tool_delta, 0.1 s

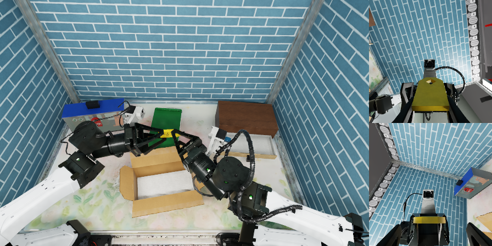R -8 473 332, -64 -8 77, 13 97 21, 80. L -58 471 343, 98 -14 16, -10 -97 -21, 40. Camera 875, 2 77 64, 100 -2 0

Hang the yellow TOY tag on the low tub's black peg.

R499495510502499503501 L500500500500500500460
